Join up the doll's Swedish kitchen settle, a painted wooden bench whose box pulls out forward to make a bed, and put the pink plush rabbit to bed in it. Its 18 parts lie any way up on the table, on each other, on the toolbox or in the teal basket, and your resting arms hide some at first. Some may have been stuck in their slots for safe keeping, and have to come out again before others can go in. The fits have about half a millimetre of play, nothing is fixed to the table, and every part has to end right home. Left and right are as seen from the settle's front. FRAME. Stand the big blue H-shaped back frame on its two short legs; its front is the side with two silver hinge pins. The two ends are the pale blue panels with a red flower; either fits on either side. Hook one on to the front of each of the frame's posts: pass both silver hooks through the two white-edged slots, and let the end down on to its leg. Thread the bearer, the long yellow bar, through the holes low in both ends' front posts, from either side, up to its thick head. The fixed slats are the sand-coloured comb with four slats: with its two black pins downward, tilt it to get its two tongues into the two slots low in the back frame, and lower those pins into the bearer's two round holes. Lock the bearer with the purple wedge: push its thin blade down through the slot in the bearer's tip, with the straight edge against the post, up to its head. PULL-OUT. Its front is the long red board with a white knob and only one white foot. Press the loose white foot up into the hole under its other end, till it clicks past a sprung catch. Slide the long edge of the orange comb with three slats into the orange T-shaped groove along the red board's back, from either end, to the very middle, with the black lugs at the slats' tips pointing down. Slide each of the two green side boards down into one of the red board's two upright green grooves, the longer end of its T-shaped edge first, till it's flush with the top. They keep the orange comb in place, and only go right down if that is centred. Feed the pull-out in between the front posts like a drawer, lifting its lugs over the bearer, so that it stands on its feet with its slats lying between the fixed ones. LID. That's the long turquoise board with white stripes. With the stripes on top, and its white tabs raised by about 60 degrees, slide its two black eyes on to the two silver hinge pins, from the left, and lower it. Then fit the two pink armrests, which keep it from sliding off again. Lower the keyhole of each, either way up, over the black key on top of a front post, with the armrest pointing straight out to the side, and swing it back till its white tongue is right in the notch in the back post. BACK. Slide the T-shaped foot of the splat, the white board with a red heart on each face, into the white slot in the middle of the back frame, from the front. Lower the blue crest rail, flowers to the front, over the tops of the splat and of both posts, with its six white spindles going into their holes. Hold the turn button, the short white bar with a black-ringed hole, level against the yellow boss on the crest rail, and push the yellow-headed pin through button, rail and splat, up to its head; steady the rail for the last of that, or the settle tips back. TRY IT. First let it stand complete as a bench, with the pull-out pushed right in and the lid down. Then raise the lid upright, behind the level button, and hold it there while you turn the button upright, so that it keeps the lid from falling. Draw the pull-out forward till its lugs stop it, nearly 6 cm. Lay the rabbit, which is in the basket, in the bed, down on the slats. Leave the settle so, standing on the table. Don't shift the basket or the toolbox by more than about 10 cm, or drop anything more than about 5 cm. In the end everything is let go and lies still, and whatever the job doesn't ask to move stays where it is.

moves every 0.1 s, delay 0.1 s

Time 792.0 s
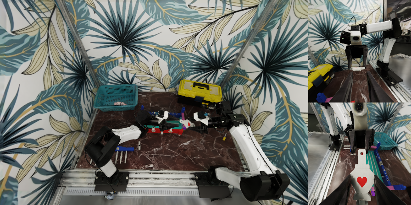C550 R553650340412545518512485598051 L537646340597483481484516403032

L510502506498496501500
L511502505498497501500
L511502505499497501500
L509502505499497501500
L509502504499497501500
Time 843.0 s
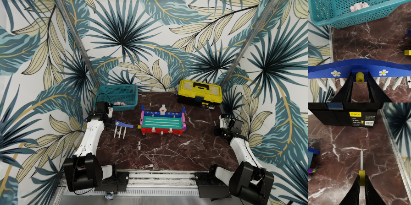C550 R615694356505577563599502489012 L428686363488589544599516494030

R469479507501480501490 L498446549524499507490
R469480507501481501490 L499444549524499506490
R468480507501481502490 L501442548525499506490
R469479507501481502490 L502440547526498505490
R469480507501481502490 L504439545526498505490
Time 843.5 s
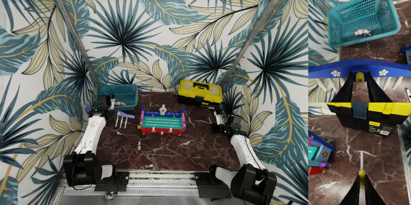C550 R605687360491575565599503511012 L431675376486579560597522494030

R469482507500480502490 L505437545527498504490
R468483506500480502490 L507435544528498504490
R468483506500481502490 L508434542528498503490
R468482505501481503490 L510433541528498503490
R468482505501481503490 L512431540529498502490
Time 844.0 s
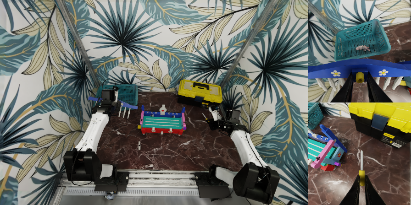C550 R596680363476573564595503532012 L436663388486566574597526495030

R469482505502481503490 L514430538529498501490
R468481505502480503490 L517430535530498500490
R467480505502480503490 L519429533530498499490
R467480505502480503490 L520428531531497498490
R467481504502480503490 L523428529531497496490
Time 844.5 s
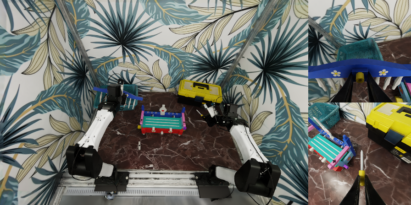C550 R587673367462570561586502551012 L446652398489550586596527497030

R467482504502481503490 L525428526531497495490
R468482503502481504490 L526428523531497494490
R467481503502481504490 L527428519531497492490
R467480503502481504490 L528428516531497491490
R467480503502481504490 L528428513531497490490
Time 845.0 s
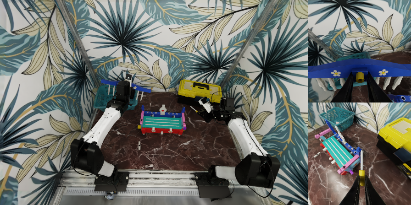C550 R578666371448565555573501568012 L460641405493533594597525499030

R467481502502481504490 L530429509531497488490
R467481502502481505490 L531430506531497487490
R467482501502481505490 L530431503530498485490
R476487499501485504490 L531435499529498484490
R484493496499490503490 L531438494528498482490
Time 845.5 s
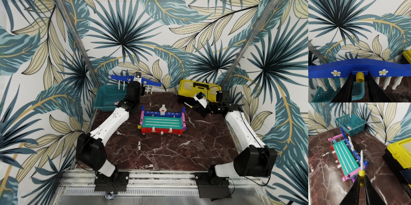C550 R568659375436561548558498581012 L477633408499514599598518499030

R490498494498494502490 L531442492527498482490
R492499494497495502490 L530453489524498481490
R492499495498496502490 L528464487521498482490
R492499496498496502490 L527473485518498482490
R493499497498497502490 L524485484514499484490
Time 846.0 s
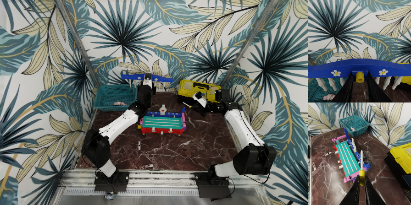C550 R566658374433560545554498584012 L495627404503497600600505497030

R496499498 L522494485512499486490
R498499499 L519499486510498487490
L517503487508498488490
L516506487507499489490
L514507487506499490490
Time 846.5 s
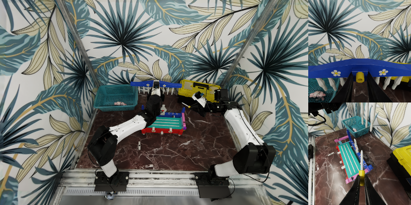C550 R565657374431559542552500585012 L507636399506495600600499494030

L513510488505499491490
L512513488505498492490
L511514489504498492490
L510516489503498493490
L509514490503498494490
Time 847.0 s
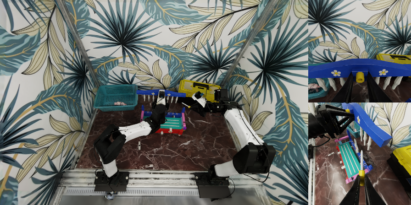C550 R565657374431559542552500585012 L515650393508499600600500492030

L507511491503498494490
L503502495504498493490
L501499496505498493490
L500496497505498493490
L501496497505498493490
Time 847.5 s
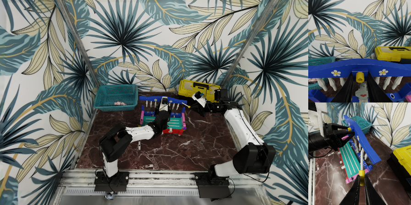C550 R565657374431559542552500585012 L519661390509503600600503491030

L502496497504498494490
L501494498504498494490
L500492498504498493490
L500492499505498493490
L500492499505498493490
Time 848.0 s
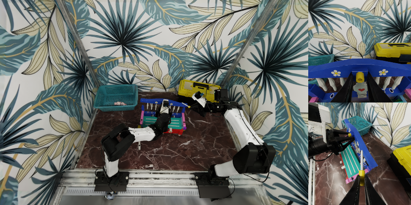C550 R565657374431559542552500585012 L521666388510505599599504490030

L500493499504498494490
L499491499504498494490
L499487500505497493490
L498486501505497493490
L498485502505497493490
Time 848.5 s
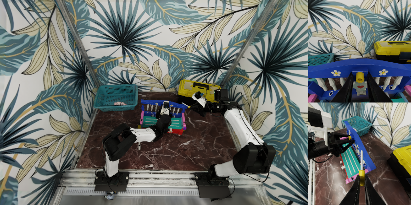C550 R565657374431559542552500585012 L521669387510506599599505490030

L498484502505498493490
L498483502505498493490
L498484502505498493490
L499487501504499494490
L500489501503499496490
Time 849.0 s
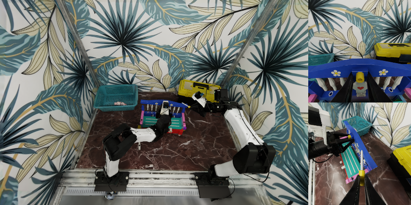C550 R565657374431559542552500585012 L521667387508503600600502491030

L500493501
L501495501
L501497501
L501498501
hold
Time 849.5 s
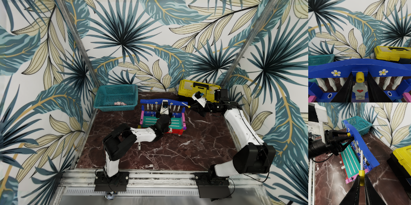C550 R565657374431559542552500585012 L521665388508501600600499492030

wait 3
L500503500
L500506499
L500508499
L500510499500499501490
L499509499
L499506498
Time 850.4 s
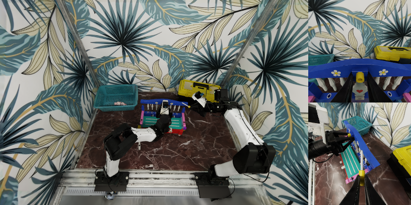C550 R565657374431559542552500585012 L521666388507501600600499493030

L499504498
L499503497
L499504497
L499504497
L499505498
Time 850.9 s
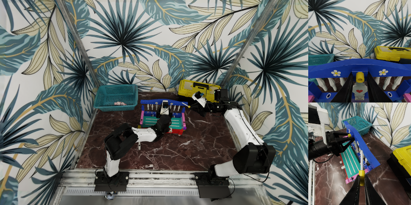C550 R565657374431559542552500585012 L521666388507500600600498493030

L499505498
L499505499
L499503499
L500502500
hold
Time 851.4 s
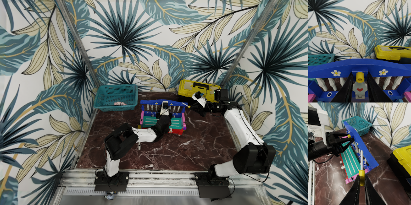C550 R565657374431559542552500585012 L521667387507500600600499493030

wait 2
L500502500
L500503500
L500504500
L500504500
L500504500
L500503500
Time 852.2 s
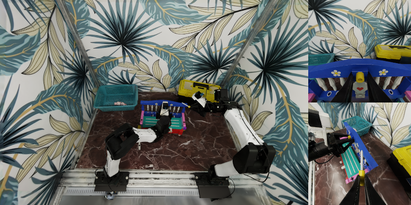C550 R565657374431559542552500585012 L521668387507501600600500493030

L500504500
L500505500
L500507500
L500507500
L499507500
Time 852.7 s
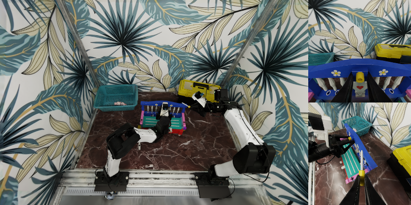C550 R565657374431559542552500585012 L521670387507501600600500493030

L499506500
L499503500
hold
hold
hold
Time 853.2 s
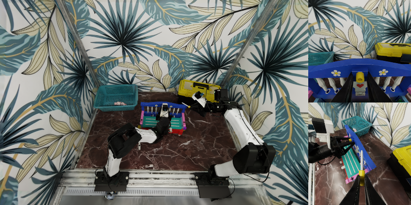C550 R565657374431559542552500585012 L521672387507501600600500493030

hold
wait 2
L500502500
L500503500
L500504500
L500505500
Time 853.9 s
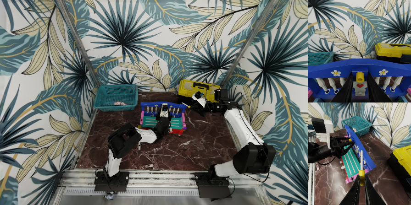C550 R565657374431559542552500585012 L521672387507500600600499493030

L500505500
L500505500
L500505500
L500505500
L500505500
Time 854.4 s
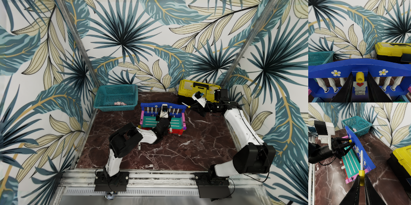C550 R565657374431559542552500585012 L521674387507500600600499493030

L500506500
L500506500
L500505500
L500504501
L500504501
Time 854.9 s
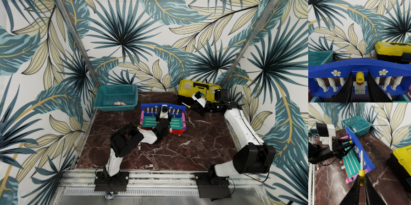C550 R565657374431559542552500585012 L521675387507500600600499493030

L500505500
L500505500
L500505500
L500505500
L500504500
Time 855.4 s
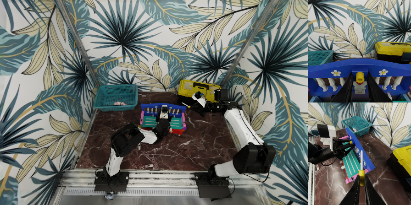C550 R565657374431559542552500585012 L521676387507500600600499493030

L500504500
L500504500
L500504500
L500504500
L500504500
L500504500
L500504500
L500504500
L500504500
L500504500
L500504500
L500503500
L500504500
L500503500
L500503500
L500503500
L500503500
L500503500
L500503500
L500500500500500500490
hold
hold
hold
L500495500501500499490
L499489500502500497490
L499489500502500497490
L499489500502499497490
L499489500502499497490
L500489500502500497490
L500492500502500498490
L500496500501500499490
L500499500
L500500500500500500490
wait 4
L500500500500500500517
L500500500500500500517
L500500500500500500515
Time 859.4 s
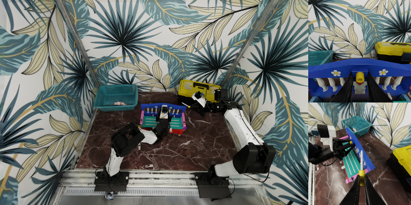C550 R565657374431559542552500585012 L521677387507500600600499493038

L500498500
L500496500
L500496500
L500496500
L500496500
L500496500
L500496500
L500496500
L500496500
L500496500
L500497500
L500497500
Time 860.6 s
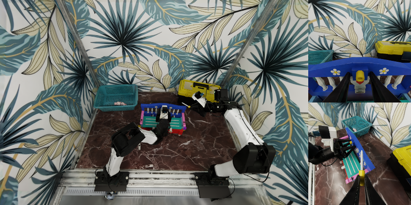C550 R565657374431559542552500585012 L521677387507500600600499493045

L500497500
L500498500
L500498500
L500498500
L500498500
L500498500
hold
L500498500
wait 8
L500499491
L500499481
L499499473
L497501470
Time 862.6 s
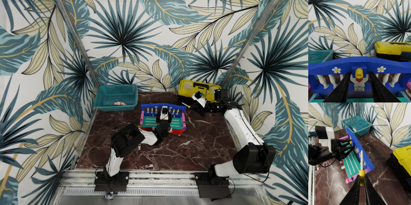C550 R565657374431559542552500585012 L521677384507500600600499493045

L490497477497501507537
L484494483494502514537
L482492486492504520519
L484498487490505524500
L486511486487507528500
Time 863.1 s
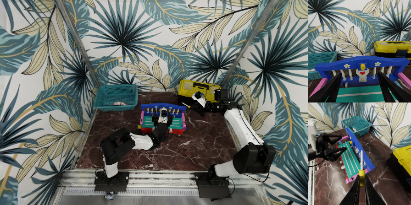C550 R565657374431559542552500585012 L517669375509502600599506491082

L488521486484509530500
L488525485483510531500
L488526484482510530500
L486530484482511530500
L484532484481511530500
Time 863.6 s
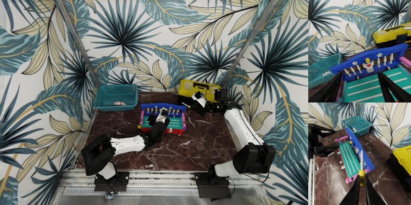C550 R565657374431559542552500585012 L512667370515517597593531480082

L483532483481511528500
L483532483481510527500
L484530482480511526500
L484527483480511524500
L483525482480511523500
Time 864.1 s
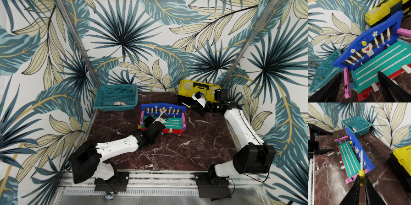C550 R565657374431559542552500585012 L506674364518540590577551461082

L482525481480511521500
L481526480479511521500
L481526479478511520500
L481525478478511519500
L480525477477511518500
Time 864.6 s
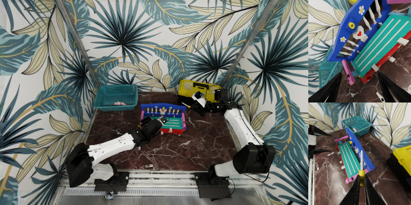C550 R565657374431559542552500585012 L500679358517561577557558442082

L479525476476511517500
L479524476476511516500
L479526475475511515500
L479528474474511514500
L479532473473511514500
